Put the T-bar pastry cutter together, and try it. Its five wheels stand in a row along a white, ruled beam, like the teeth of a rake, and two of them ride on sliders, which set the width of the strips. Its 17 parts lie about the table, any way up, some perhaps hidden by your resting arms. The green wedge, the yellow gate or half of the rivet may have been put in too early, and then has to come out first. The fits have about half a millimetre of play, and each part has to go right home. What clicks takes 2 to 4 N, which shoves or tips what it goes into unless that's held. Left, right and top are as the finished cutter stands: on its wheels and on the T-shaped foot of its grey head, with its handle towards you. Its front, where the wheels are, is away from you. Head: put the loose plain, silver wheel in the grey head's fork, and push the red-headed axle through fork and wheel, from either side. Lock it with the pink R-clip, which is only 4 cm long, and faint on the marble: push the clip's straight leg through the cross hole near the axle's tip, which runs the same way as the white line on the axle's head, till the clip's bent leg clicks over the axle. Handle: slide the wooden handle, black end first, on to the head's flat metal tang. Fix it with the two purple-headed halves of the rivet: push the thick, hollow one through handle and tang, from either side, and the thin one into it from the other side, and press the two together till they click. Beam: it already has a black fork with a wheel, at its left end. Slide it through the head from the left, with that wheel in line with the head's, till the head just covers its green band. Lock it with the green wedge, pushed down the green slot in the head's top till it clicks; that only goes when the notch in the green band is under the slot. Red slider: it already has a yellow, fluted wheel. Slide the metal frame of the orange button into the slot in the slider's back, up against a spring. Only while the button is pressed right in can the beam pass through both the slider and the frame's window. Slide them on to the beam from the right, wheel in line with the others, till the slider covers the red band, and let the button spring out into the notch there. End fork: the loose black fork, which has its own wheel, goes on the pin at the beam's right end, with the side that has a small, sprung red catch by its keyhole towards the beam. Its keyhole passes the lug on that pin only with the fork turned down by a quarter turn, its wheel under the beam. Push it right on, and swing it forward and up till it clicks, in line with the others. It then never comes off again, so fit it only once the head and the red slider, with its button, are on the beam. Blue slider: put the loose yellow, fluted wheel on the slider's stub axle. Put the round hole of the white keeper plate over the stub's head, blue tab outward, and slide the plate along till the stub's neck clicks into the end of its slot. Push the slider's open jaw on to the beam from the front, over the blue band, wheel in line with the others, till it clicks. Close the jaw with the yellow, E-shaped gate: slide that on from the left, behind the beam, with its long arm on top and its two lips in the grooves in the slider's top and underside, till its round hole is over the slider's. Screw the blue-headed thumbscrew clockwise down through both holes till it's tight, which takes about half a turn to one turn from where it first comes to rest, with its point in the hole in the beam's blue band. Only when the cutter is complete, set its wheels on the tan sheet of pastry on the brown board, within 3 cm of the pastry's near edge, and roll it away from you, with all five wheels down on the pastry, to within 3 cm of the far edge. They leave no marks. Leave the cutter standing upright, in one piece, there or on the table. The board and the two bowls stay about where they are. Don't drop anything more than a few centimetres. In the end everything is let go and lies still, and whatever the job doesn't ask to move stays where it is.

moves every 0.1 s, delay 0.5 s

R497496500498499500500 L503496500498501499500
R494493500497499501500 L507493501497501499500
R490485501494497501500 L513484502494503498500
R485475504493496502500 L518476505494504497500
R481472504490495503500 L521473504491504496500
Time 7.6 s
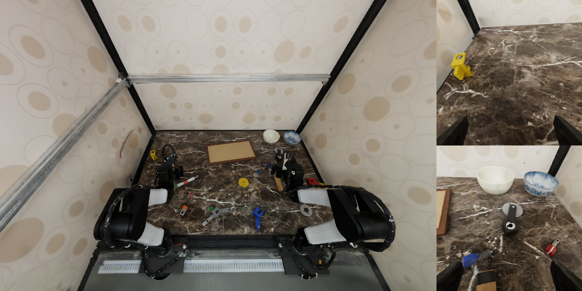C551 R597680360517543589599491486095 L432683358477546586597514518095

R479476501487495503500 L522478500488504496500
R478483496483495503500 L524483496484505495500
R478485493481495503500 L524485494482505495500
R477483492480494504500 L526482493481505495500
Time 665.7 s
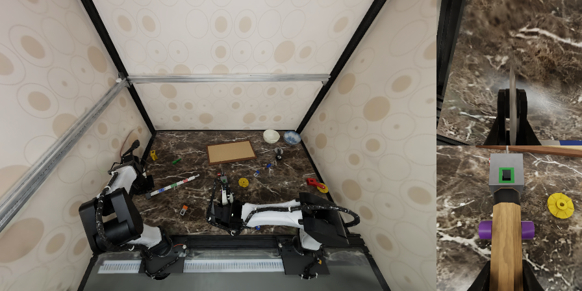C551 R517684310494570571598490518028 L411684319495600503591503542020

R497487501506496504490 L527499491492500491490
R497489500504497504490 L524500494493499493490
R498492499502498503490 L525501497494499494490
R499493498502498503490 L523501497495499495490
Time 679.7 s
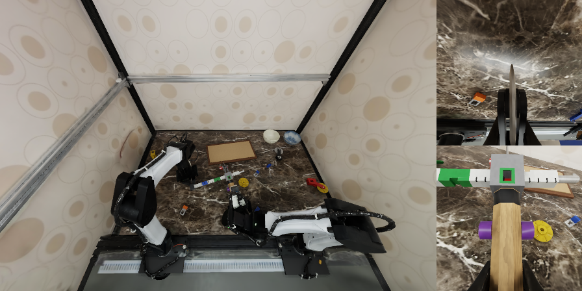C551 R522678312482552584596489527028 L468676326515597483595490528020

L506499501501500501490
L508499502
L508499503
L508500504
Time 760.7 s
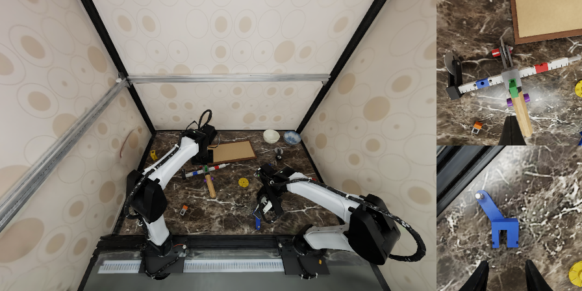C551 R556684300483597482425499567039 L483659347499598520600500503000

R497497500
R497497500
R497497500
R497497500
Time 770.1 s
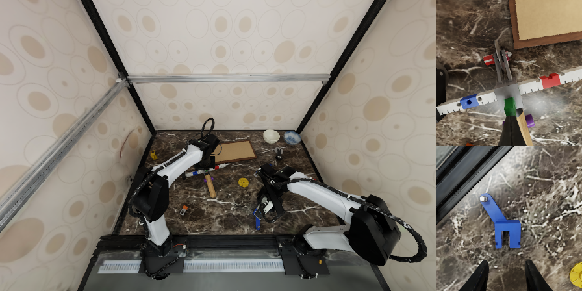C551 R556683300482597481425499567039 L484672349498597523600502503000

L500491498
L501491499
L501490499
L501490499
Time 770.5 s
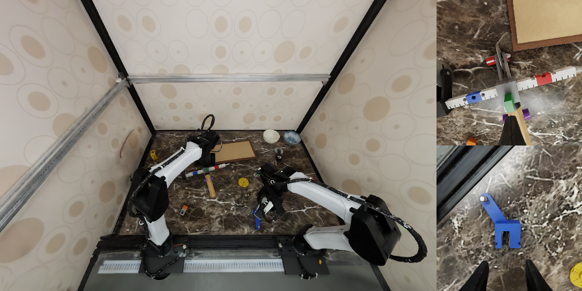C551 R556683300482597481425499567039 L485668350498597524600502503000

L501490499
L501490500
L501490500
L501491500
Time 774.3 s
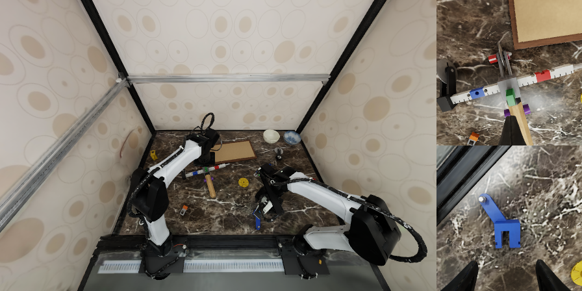C551 R555683300483597482429501570062 L484665349498597523600502503000

R499500502499526483500 L501495498
R499500502499526483500 L501495498
R498500502500526483500 L501495499
R499500501500526482500 L501495499
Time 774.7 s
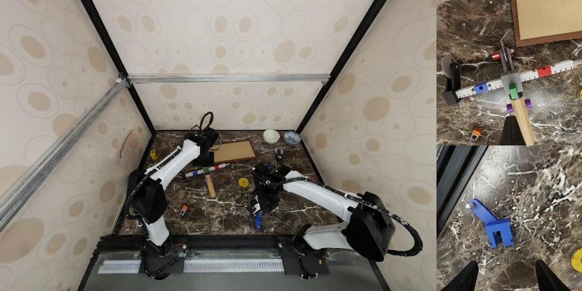C551 R552681302491598485445507583062 L483663347497597522600502503000

R499500501500526482500 L501495499
R499500501500526482500 L501495499
R500501501500526483500 L501495499
R500501500500526483500 L501495499
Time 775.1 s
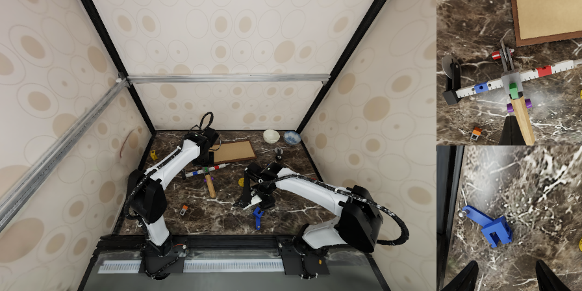C551 R550680303501599486468513594062 L483663347497597522600502503000

R500501499500525482500 L501497499
R500501499500525482500
R500502498500525482500
R501502498500525482500
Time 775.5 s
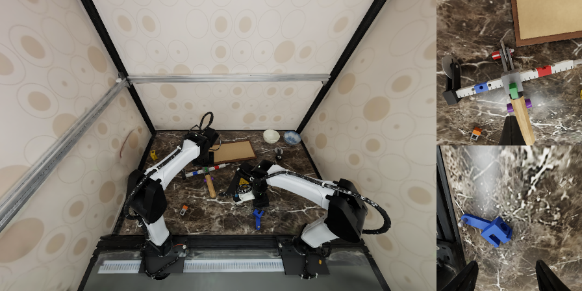C551 R548680305511598485494516598062 L483663347497597522600502503000

R501502497500524482500
R501503497500524482500
R502504496500524481500
R502505495499524481500
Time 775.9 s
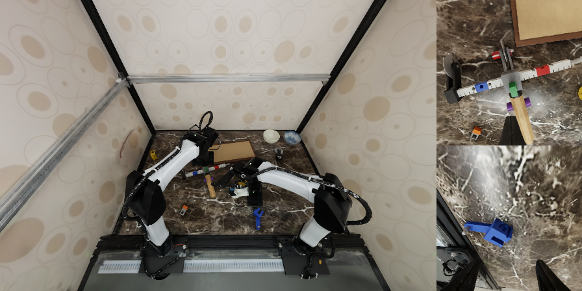C551 R546680306520596481520515597062 L483662347498597523600501503000

R504510493499521483500
R506512491499517485500
R507513490499513488500
R507512489498510490500
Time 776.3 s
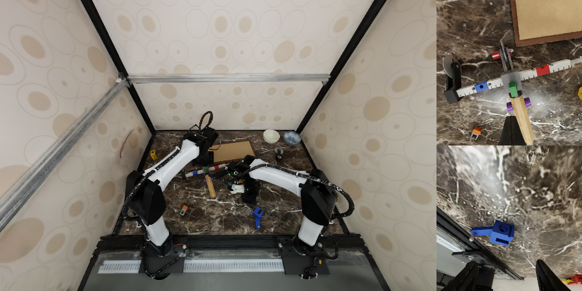C551 R545680306527593475545511589062 L483662347498597523600501503000

R506511490498507491500
R506512491498504493500
R506513491498502494500
R506514491498501495500
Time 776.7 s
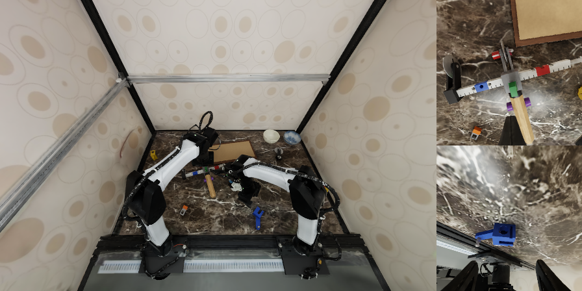C551 R545682306532590471562504579062 L483662347498597523600501503000

R504514493498500496500
R502511495499500497500
R501509495
R502508495499499497500
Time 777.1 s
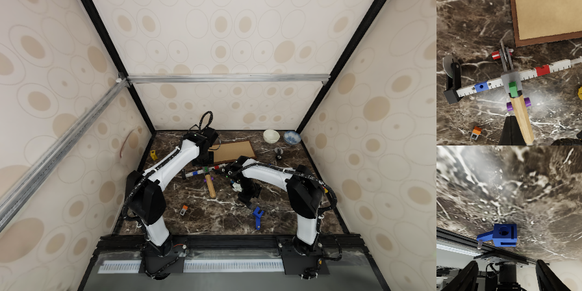C551 R547684304534588468566501575062 L483662347498597523600501503000

R502507495498499497500
R502507495498499497500
R502507495498499497500
R502507496498499497500
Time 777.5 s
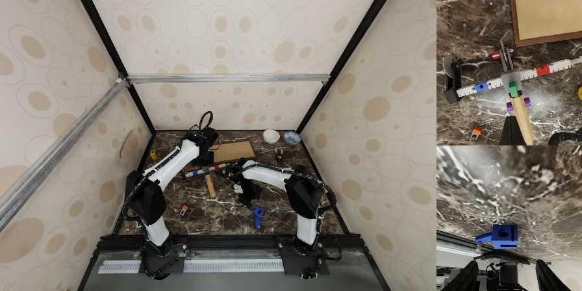C551 R547686304535588468567501574062 L483662347498597523600501503000

R502507496498499497500
R502507496498499497500
R502507496498499497500
R502507496499499497500
R502506496499499497500
R501504497
R500502498
R501502499
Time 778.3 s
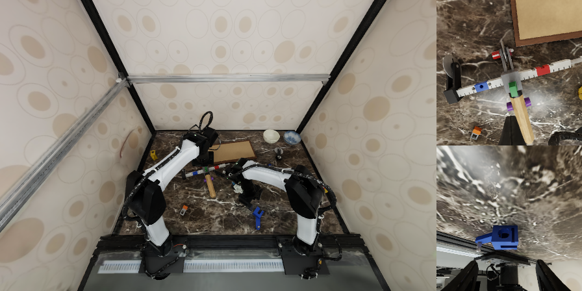C551 R547686304535588467567501574062 L483662347498597523600501503000

R501502499
R501502499
R501502499
R501502499
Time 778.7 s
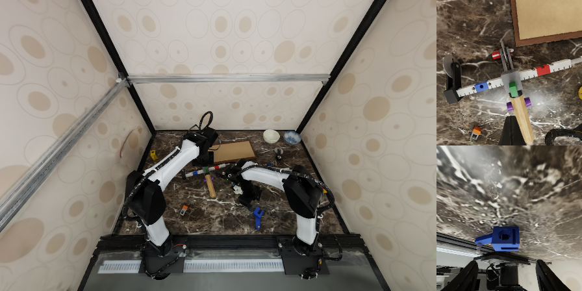C551 R548687303536587467567501574062 L483662347498597523600501503000

R501502499
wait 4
R503508497
R506514494
R506515494
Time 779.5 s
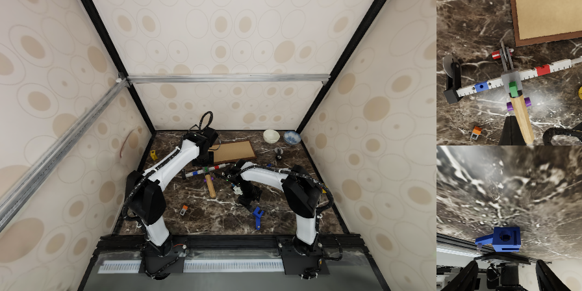C551 R548687302537587466567500574062 L483662347498597523600501503000

R503513496
R500510499502500502500
R500509499
R500508499
R500507499
R499505500
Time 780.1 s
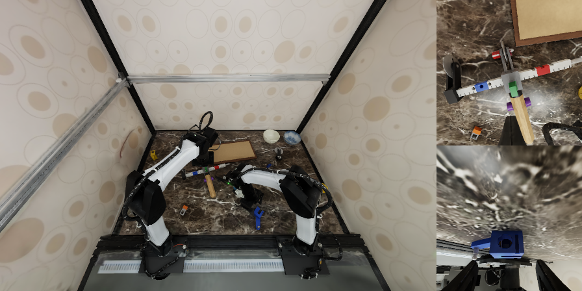C551 R550692300539585465567500575062 L483662347498597523600501503000

R499505500
R500505500
R500504500
hold
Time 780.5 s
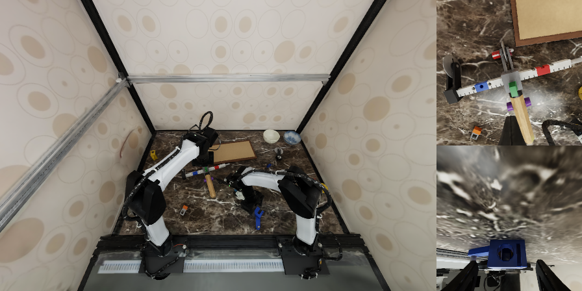C551 R551695298539585465567500575062 L483662347498597523600501503000

R498500502
R499499501
hold
hold
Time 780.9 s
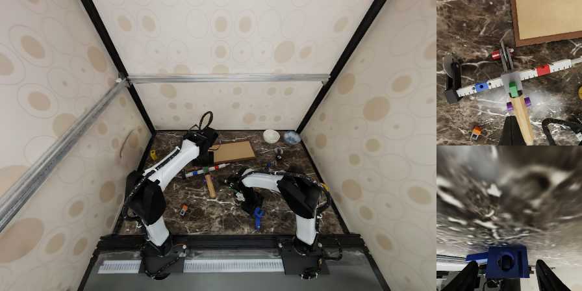C551 R552697298539586465567500575062 L483662347498597523600501503000

R499498501
R499498501
R499498501
R499498501
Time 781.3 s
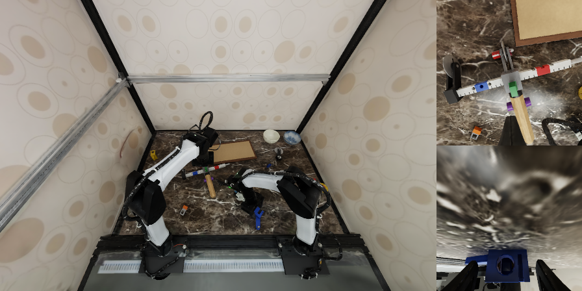C551 R552697298538586466567500575062 L483662347498597523600501503000

R499498501
R499498501
R499498501
R499498501501501501460
R499498501501501501460
R499498501501500501460
R499498501501500501461
R499498501501500501461
R499498501501500501461
R499498501
R499498500
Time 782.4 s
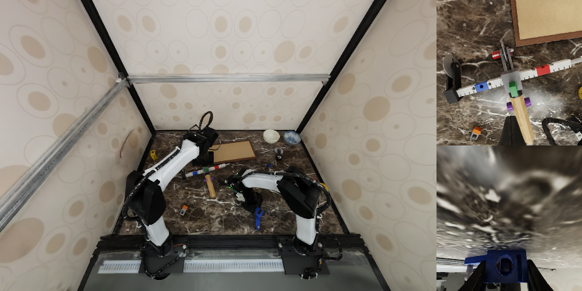C551 R552697298538586466567500574040 L483662347498597523600501503000

hold
hold
hold
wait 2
R501492500
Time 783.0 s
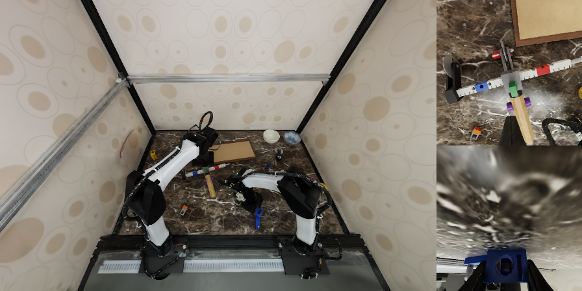C551 R551697298537587467567500574040 L483662347498597523600501503000

R501486500
R501480500
R501476499
R501475500
R502474499
R503481498498500497490
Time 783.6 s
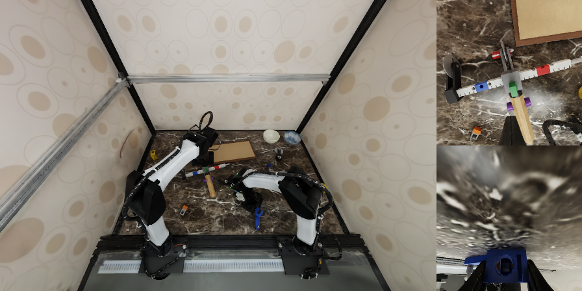C551 R551696298537587467567500574040 L483662347498597523600501503000

R503487498498500497490
R503493498498500498490
R502494499
R501495499
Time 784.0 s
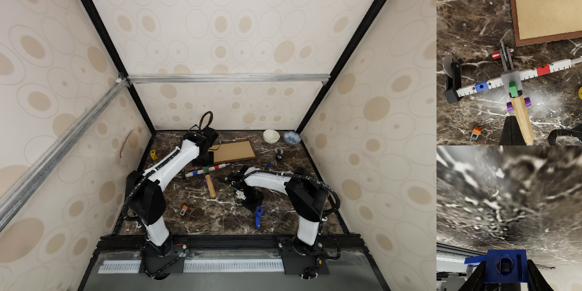C551 R551690299536588468567500574040 L483662347498597523600501503000

R501495499
R501495500
R501495500
R501495500
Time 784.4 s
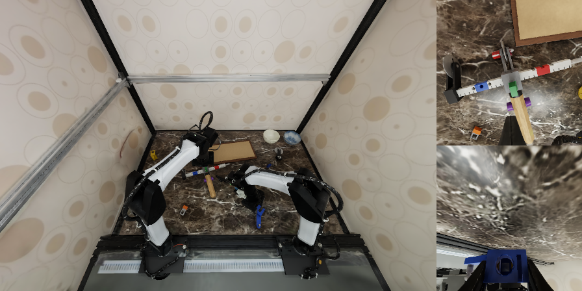C551 R551688298536587467567500574040 L483662347498597523600501503000

R501495500
R501495500
R501496500
R501497500
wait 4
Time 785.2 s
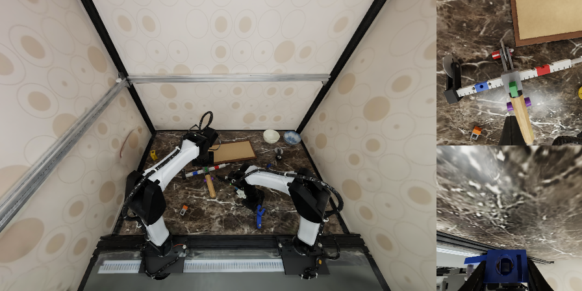C551 R551687298537587467567500574040 L483662347498597523600501503000

R510498504500501500490 L509503495503503500540
R520497506 L517506491506506499540
R533495509500502500490 L527510487509510498540
R544495510 L535510488513512497540
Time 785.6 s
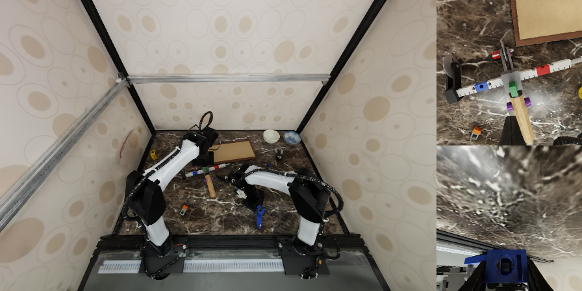C551 R552687298537587467567500574040 L483662347498597523600501503000

R542497510499500498490 L534508494515511496535
R542497510499499498490 L535509497516510495515
R543497509498498498490 L536509499517510495500
R541497508498498498490 L535508500516510495500
R542496508498498498490 L538508499517510495500
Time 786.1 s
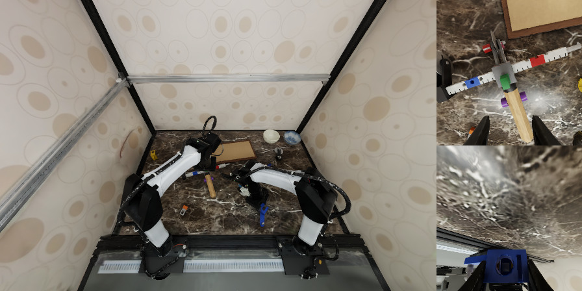C551 R559685301534588466570500571040 L489666340501596526600500494067

R544496508498498498490 L540508500518511494500
R542497507498498498490 L538507500517510494500
R543497507498497498490 L540508501517510494500
R543497507497497498490 L542508503518510493500
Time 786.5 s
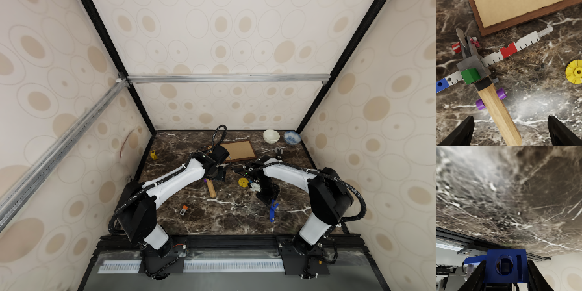C551 R571683305533588465573500569040 L499671335509593536598498481082

R541497507497497498490 L540509503517510494500
R536498505497497498490 L541514503517510494500
R530498505498496499490 L543518505516510495500
R524498505498496499490 L540519505515509495500
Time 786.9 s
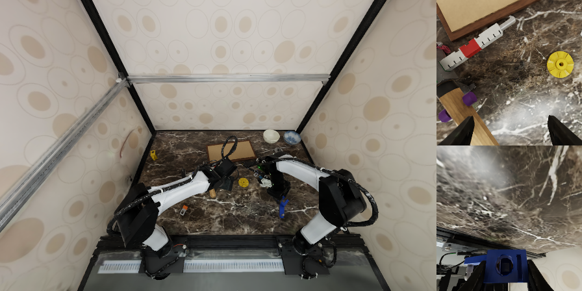C551 R583681309532588465574500567040 L509676331517588544595498468082

R516499504499496499490 L537518510513507496500
R509500503499497499490 L531515514511504496500
R505501502 L526513516509503496500
R504501502 L523510514508502496500
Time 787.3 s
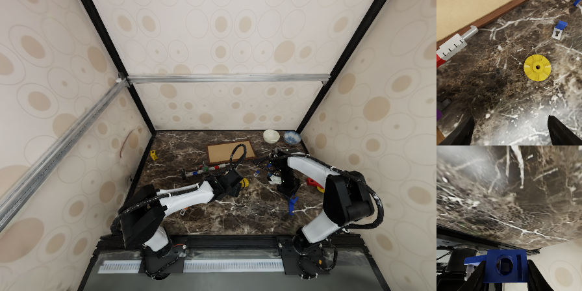C551 R594679311532587463575500566040 L520681328528580553590498456082

R504501502 L521507512507502496500
R504501502 L519505511507502497500
R504501502 L517505509506502497500
R504501502 L515502508505501498500
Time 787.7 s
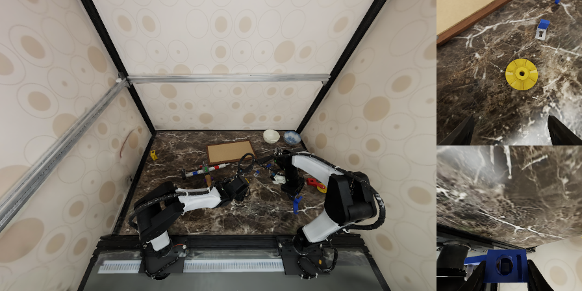C551 R597679311532587463574501567040 L528688329533576556586500450082

R503501502 L513502508504500498500
R502501501 L513503509504500498500
L513504511504500498500
L512504511503500498500
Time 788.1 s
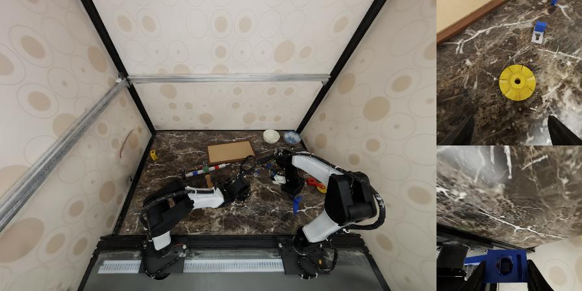C551 R598679311533587463574501567040 L531691331535574558585501447082

L511501510503499498500
L510499508503499498500
L509499507503500498500
L507500507503499498500
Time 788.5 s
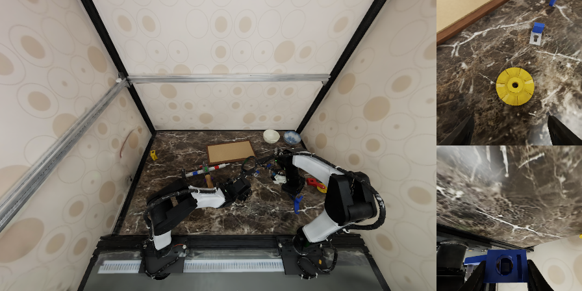C551 R598679312533587463574500568040 L532693332536573558585501447082

L507501507503499498500
L507501506
L506502507
L505502506
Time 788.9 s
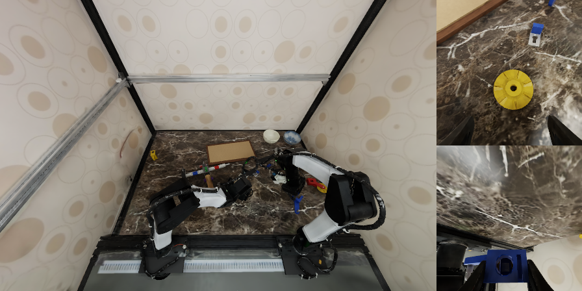C551 R598679312533587463574500568040 L533693333536573558585501447082

L505502506
L505502506
L505503506
L505502506
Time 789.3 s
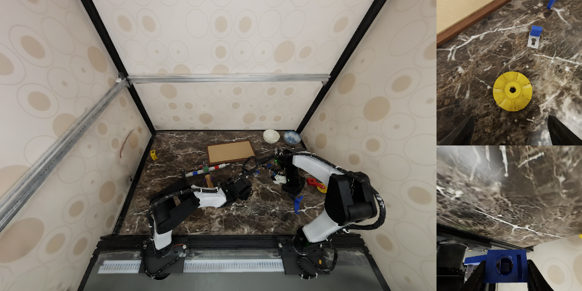C551 R598679312533587463574500568040 L534693333537572559584500446082

L505502506
L505503506
L505502506
L505502506
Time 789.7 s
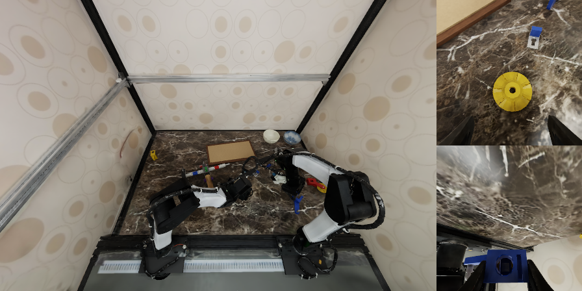C551 R598679312533587463574501568040 L534693333537572559584500446082

L510506512
L514508517
L515508518
L514508517
L511507516502499498500
L510508516502499498500
L510508514
L510507514
L509505512502500498500
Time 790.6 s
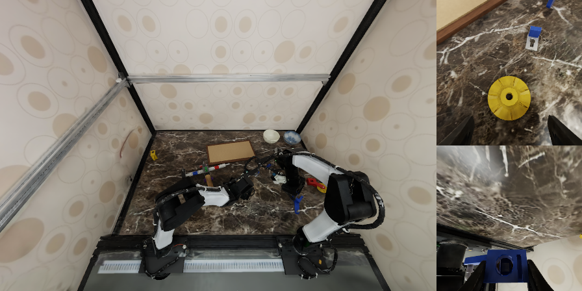C551 R598679312533587463574501568040 L537695335537572559584501446082

L509505512502500498500
L510506512502500498500
L510506511
L508505510
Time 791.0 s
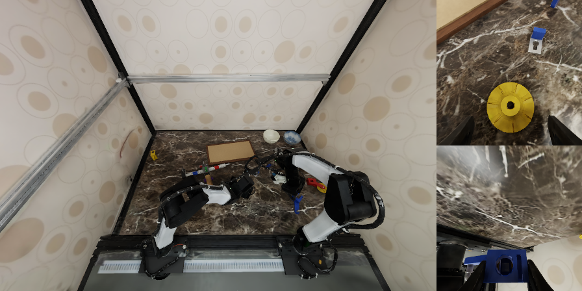C551 R598679312533587463574501568040 L538697337536572559585502447082

L506503508
L506502508501500497500
L506502508
L506502508
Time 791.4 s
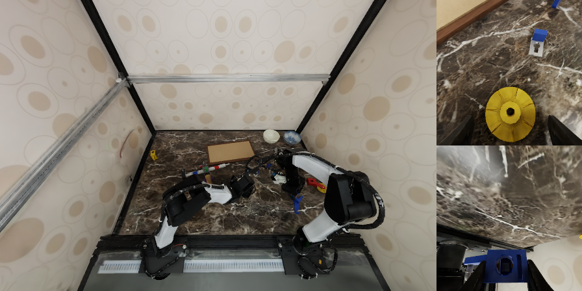C551 R598679312533587463574500568040 L539698339536572560584502447082

L506502507
L506502507
L506502507
L506502507
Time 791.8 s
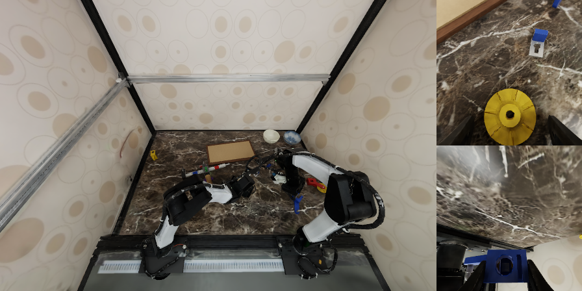C551 R598679312533587463574500568040 L539698339536572560584502446082

L506502507
L505502506
L503502504
L502501502
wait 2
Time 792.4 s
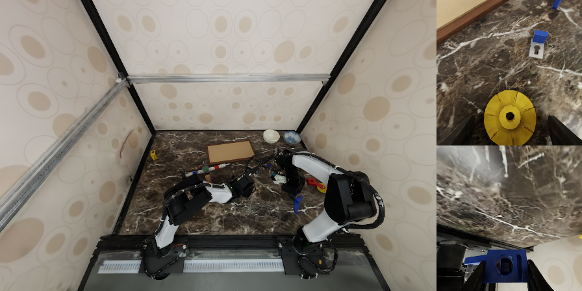C551 R598679312533587463574500568040 L539699340537571560584501446082

L501500500500500500495
L500500500500500500495
L500500500500500500493
L500501500500500501493
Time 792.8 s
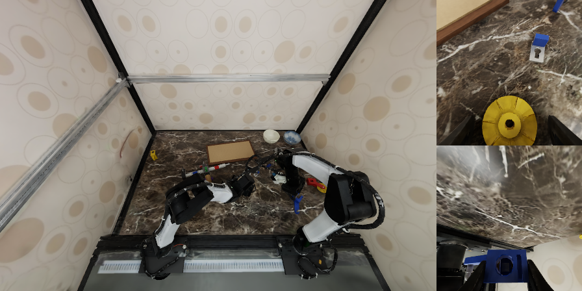C551 R598679312533587463574500568040 L540699341538570560585501447082

L500501500500500501493
L500501500500500501493
L499501499500500501493
L499502499500500501493
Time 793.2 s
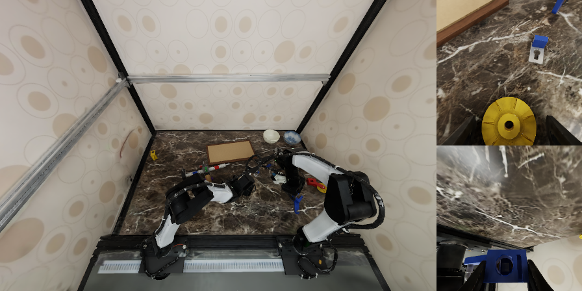C551 R598679312533587463574500568040 L540699341538570560584500447076

L498502499500500501493
L498502499500500501493
L499502499500500501493
L499501499500499501495
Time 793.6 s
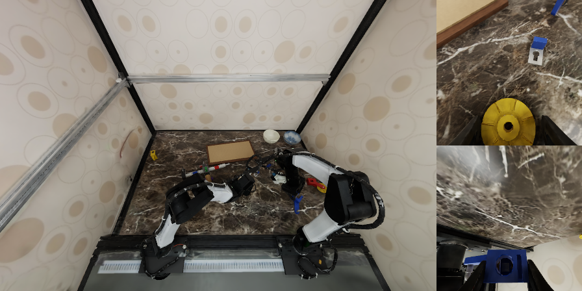C551 R598679312533587463574500568040 L541699341538570560584500446065

L499502499500499501495
L498502499500499501506
L498502499
L498502499
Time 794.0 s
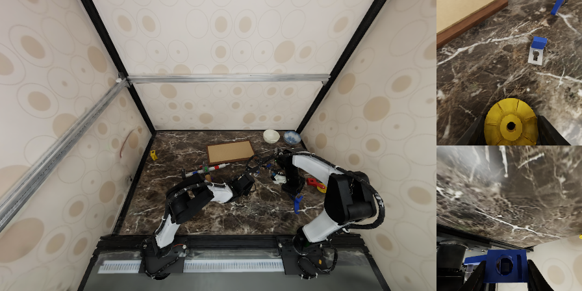C551 R598679312533587463574500568040 L541699341538570560584501446059

L498502499
L498502499
L498502499
L498502499
L498501499
L498502499
L498502499
L498502499
L498502499
L498502499
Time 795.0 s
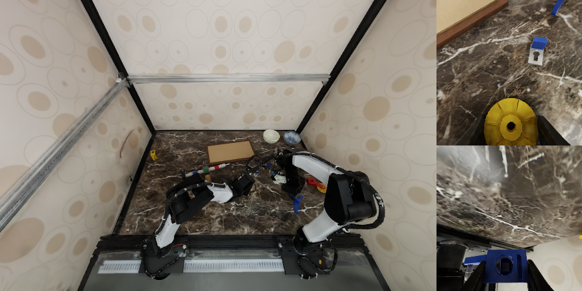C551 R598679312533587463574500568040 L541699341538570561584501446059

L499495499
L499488499
L499482499
L498475499
L499469499
L501463501
L503466502501500496500
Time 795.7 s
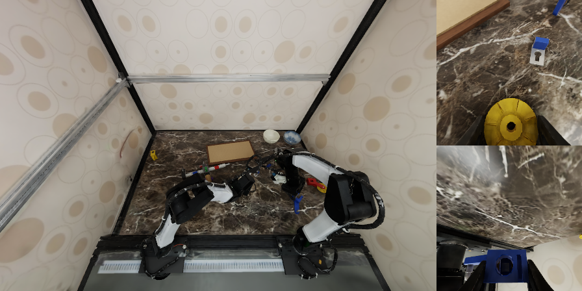C551 R598679312533587463574500568040 L540699341537570561585502447059

L503473502501500496500
L502481501501500497500
L503484500501501497500
L504483501501501497500
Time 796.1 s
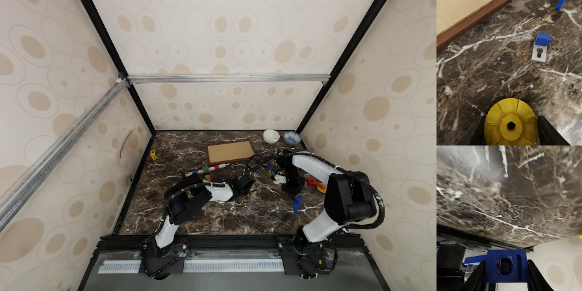C551 R598679312533587463574500568040 L539696341535572560585503447059

L504482501501500496500
L504482501501501496500
L505482501502501496500
L505482501502501496500
